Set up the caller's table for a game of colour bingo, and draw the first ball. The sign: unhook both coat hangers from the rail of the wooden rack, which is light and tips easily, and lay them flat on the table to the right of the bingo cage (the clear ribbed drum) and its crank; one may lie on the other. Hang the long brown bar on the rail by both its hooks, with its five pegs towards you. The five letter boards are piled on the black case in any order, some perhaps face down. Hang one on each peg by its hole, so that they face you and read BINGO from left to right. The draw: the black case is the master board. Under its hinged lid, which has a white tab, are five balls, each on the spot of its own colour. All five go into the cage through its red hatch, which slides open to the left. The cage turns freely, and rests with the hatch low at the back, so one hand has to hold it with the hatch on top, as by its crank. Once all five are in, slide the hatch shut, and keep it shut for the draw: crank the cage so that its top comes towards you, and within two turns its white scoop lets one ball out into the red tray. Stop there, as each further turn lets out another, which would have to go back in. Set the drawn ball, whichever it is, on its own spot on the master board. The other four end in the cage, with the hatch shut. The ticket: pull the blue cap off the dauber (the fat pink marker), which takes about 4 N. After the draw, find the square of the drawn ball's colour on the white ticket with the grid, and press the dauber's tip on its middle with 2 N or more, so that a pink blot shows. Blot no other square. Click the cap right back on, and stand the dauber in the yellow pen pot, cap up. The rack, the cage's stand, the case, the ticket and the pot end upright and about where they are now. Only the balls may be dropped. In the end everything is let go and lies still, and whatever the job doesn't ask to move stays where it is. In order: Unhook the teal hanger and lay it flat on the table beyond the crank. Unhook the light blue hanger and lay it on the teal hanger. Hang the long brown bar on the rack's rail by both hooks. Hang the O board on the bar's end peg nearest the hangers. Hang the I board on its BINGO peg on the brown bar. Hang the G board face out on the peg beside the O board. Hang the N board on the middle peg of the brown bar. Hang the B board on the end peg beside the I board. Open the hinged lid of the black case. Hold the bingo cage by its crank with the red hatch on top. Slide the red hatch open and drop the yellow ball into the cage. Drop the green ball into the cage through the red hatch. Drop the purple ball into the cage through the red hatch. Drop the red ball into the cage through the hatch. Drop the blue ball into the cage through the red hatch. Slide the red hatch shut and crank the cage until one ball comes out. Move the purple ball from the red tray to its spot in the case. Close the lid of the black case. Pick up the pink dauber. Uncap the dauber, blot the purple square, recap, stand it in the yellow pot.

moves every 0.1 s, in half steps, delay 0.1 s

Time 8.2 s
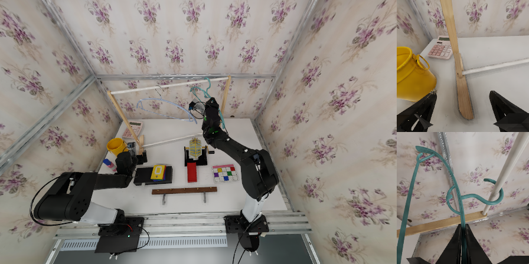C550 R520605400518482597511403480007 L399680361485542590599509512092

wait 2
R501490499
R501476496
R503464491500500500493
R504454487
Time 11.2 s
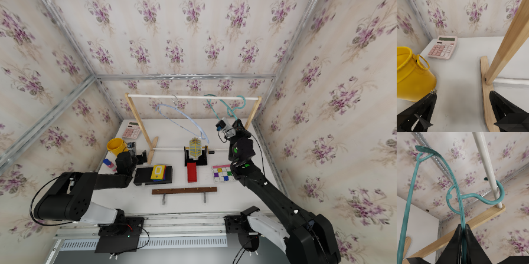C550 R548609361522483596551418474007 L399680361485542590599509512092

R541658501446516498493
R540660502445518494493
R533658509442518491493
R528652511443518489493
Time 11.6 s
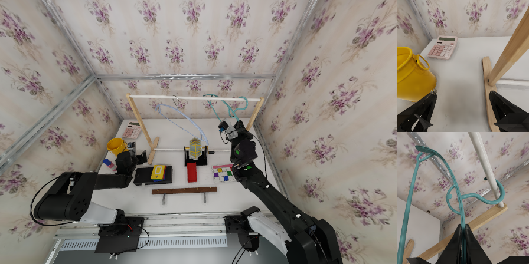C550 R550609360521482596554420474007 L399680361485542590599509512092

R528652511443518489493
R528652511443518489493
R528652511443518487493
R528652511443518487493
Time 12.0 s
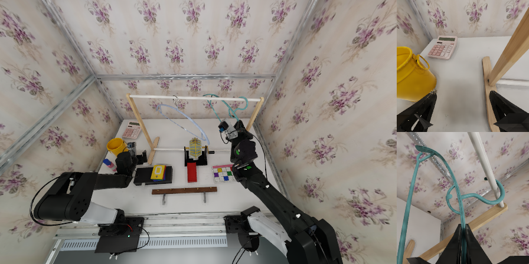C550 R550609360521482596555421474007 L399680361485542590599509512092

R530652509443518487493
R528652511443518487493
R528652511443518487493
R528652511443518487493
R528652511443518487493
R500500500500500500493
hold
R500508503
R500514506494502497493
R500510506494502497493 L520476497503506511495
R503504506494502497493 L540454494509514523495
R503500506496502499493 L542446494509514525500
R500494506494502500493 L545438494512516531495
R501488504494502500493 L542442491508516535495
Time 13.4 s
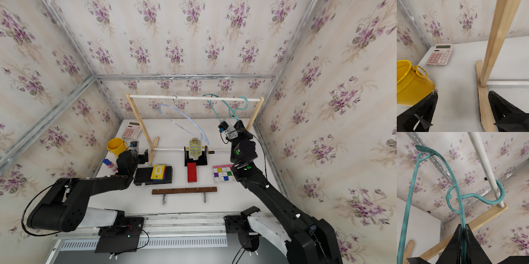C550 R550609360521482596555421474007 L405673361489537592599516506087

R501486504496502499493 L537450491508514532500
R503484503 L541442492509514534495
R503478500 L542438494509514537495
R503476500 L540442497509512534500
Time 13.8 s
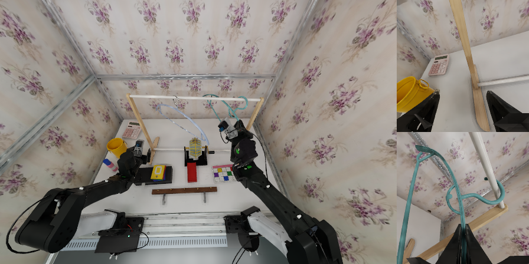C550 R550609360521484596554420475007 L412666359492532595596529499082

R501474496 L541428501512514534494
R503470491 L544426501513514535494
R503468491 L541432501513514532500
R503466489 L544426498515514534495
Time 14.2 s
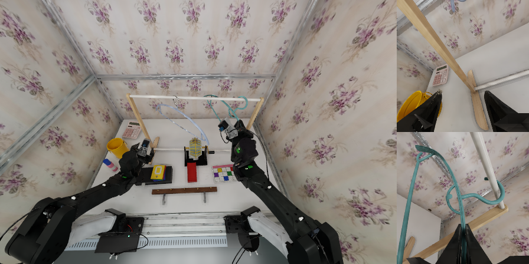C550 R550608360521486597553419477007 L421657358498526597588546490074

R501464484 L545424497513514535495
R501464484504502504493 L544426498513512532500
R501464482506502503493 L547420498516512532494
R500464480507502504493 L545422497516512532494
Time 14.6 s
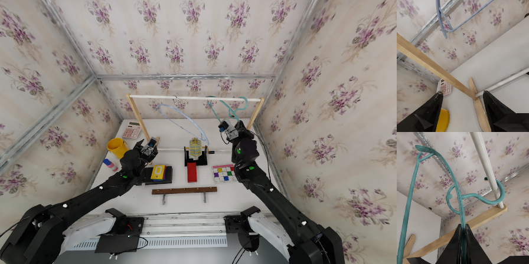C550 R550608358521488597553418478007 L430647357504520598579560485069

R500464480507502504493 L544428495515512531500
R501466479509502506493 L545420497517512531500
R501466479509502506493 L549416495519512532500
R501468479510502504493 L547420495517510531500
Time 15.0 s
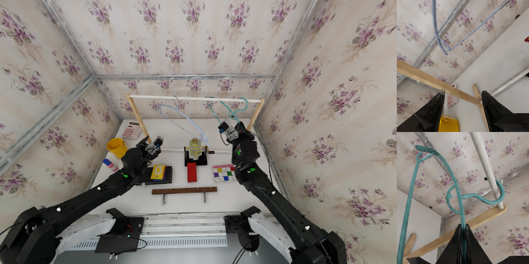C550 R550608356521489597552417479007 L438638356510514598567572483065

R503472477511502505493 L548416494520510531494
R503474477511500505493 L548416494519510532494
R504476479511500505493 L547418492519508529500
R503480480509502506493 L551416494520508531500
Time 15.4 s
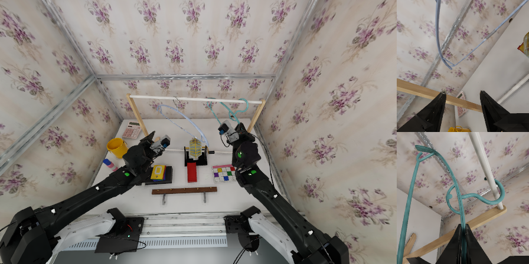C550 R550608354521488597552417479007 L447627355516508598554583485060

R503482480509502506493 L551420494520508531500
R503484480509502506493 L551428496519508532500
R503486483507502504493 L552424495520508531495
R503486489507502504493 L554422494520508531495
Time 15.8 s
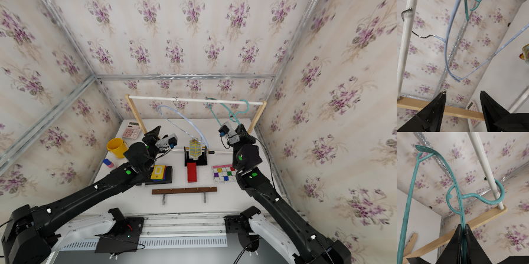C550 R550607352520487597553418478007 L456616354522501598540591490059

R503486494506502503493 L554420494520508531500
R503486494504502504493 L555420492522508529500
R503486494504502504493 L556420494523508531500
R503486494504502504493 L556424494522508529500
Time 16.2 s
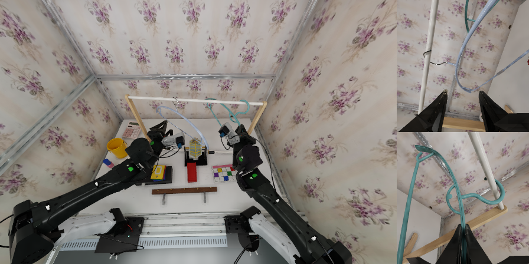C550 R550607351520487597553418478007 L466605352528495596526597497055

R503486494504502504493 L556422494523508531500
R503486497506502503493 L558420492523510531500
R503486497506502503493 L556424494520510528500
R503486497506502503493 L555434506517508525495
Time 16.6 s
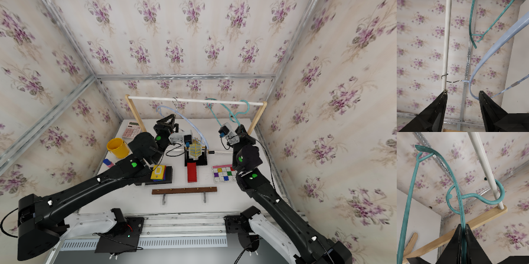C550 R549607351521487597553418477007 L475594351534489593511599507055

R503486497506502503493 L551446516513508521495
R503488497 L547460521510508518500
R503488497 L539472524507506513500
R501488499 L527478524504504507500
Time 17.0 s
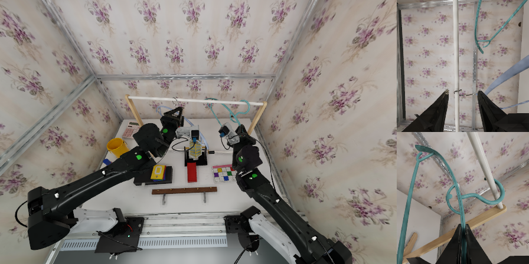C550 R550607351522486597553419476007 L483587354538487592501599513051

R500490500 L522482524
R497492500 L517482520
R497492500 L512482520
R500494500 L507480521
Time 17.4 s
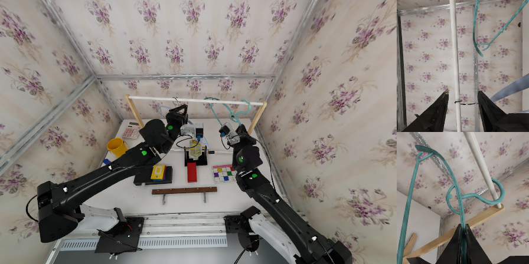C550 R550607351522486596553419476007 L487587357540488591498599514051

R499494501 L507480521
R499494501 L507482521
R500496500 L506482517
L504484510
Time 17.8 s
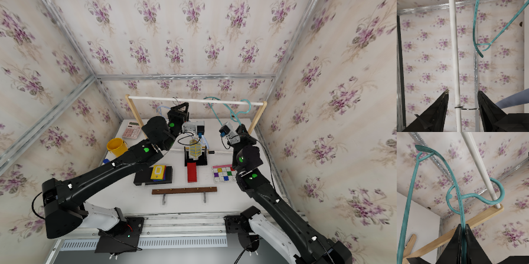C550 R550606351522485596553419475007 L488586360540488591498599514051

L502484507
L501482504
L501482504
L501482504
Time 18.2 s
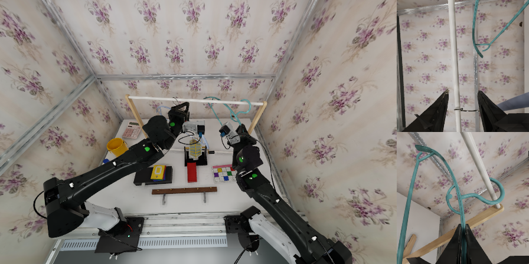C550 R550606351522485596554419475007 L488586360540488591498599514051

L500486506
L500494503
hold
hold
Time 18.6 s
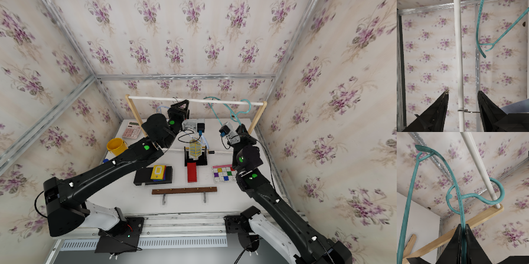C550 R550606351522485596554419475007 L488584361540487591499599515051

hold
hold
hold
hold
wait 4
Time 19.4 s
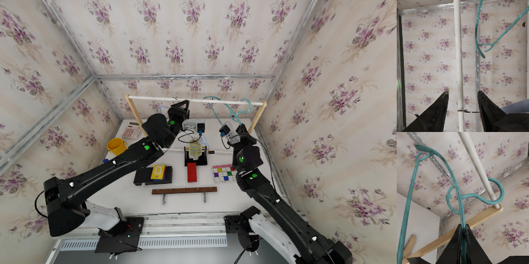C550 R550605351522484596554420475007 L488584361540487591499599515051

hold
R499506501
R499506501
R500506500
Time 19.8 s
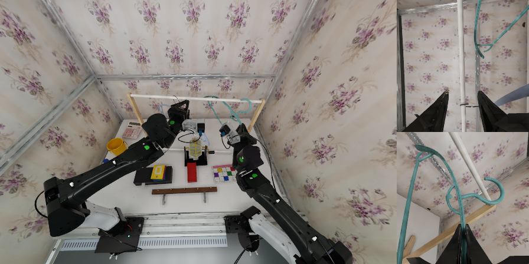C550 R550605350522484596554420474007 L488584361540487591499599515051

R501506501
R500506500
R500506500
R499506501
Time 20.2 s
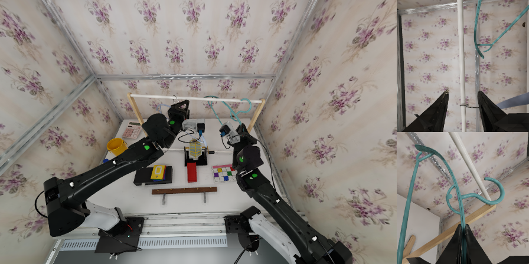C550 R550605350522484596554420474007 L488584361540487591499599515051

R501506501
R501506501
R501506501
R499506501
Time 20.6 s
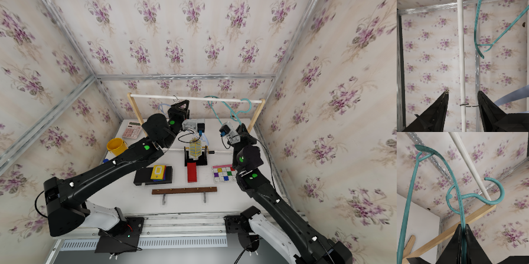C550 R550605350522484596554420474007 L488584361540487591499599515051

R499504501
R500504500
R501504501
hold
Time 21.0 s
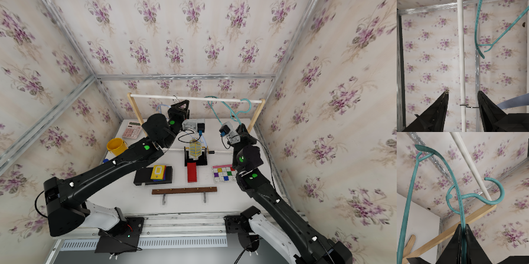C550 R550605351522484596554420475007 L488584361540487591499599515051

hold
hold
hold
hold
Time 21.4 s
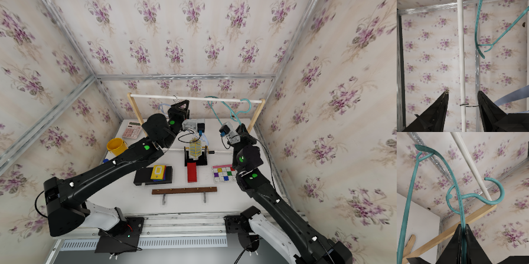C550 R550605351522484596554420475007 L488584361540487591499599515051

hold
hold
hold
hold
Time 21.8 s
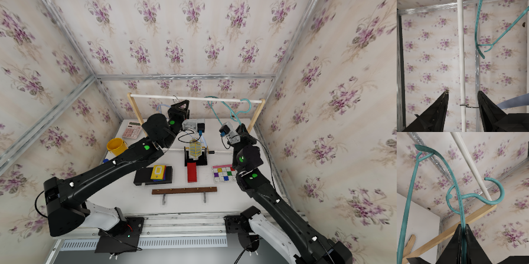C550 R550605351522484596554420475007 L488584361540487591499599515051

hold
hold
hold
hold
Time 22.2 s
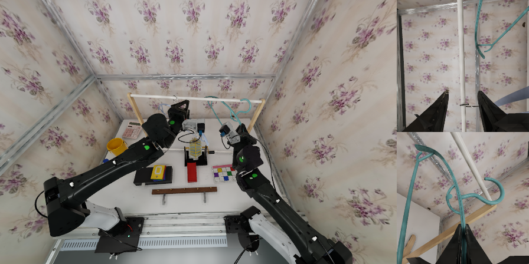C550 R550605351522484596554420475007 L488584361540487591499599515051

hold
hold
hold
hold
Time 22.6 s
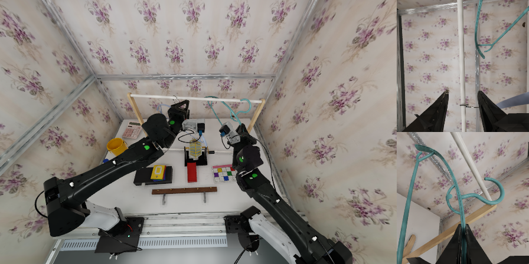C550 R550605351522484596554420475007 L488584361540487591499599515051

hold
hold
hold
hold
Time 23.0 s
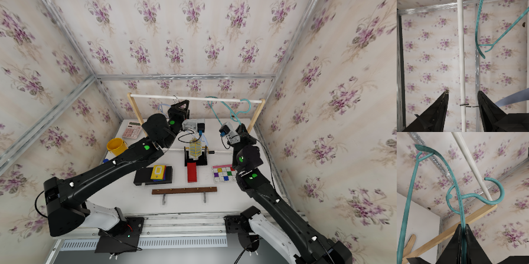C550 R550606351522485596554419475007 L488584361540487591499599515051

hold
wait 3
R498498484 L509496523501504499500
R497496472 L518492542
R499504458 L523490556500506497500
